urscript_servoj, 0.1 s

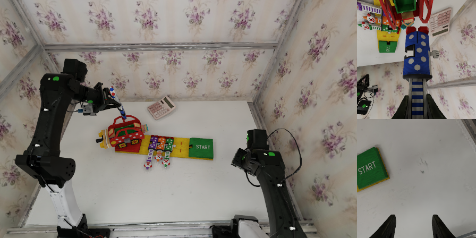R joints -7 61 55 -60 1 23, 237 -333 162, 42 -5 -91, -47 -87 -16, 50. L joints -4 115 139 -84 36 -116, 424 175 330, 37 -62 -69, 93 28 24, 23. Camera -126 -59 878, 65 -2 -76, -2 -100 1
servoj([-0.1148, 1.0615, 0.9558, -1.0493, 0.0118, 0.4080]) # right
rq_move(120) # right
servoj([-0.0656, 2.0110, 2.4307, -1.4632, 0.6310, -2.0294]) # left
rq_move(194) # left

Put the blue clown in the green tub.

servoj([-0.0670, 2.0328, 2.4130, -1.4704, 0.6610, -2.0395]) # left
rq_move(255) # left
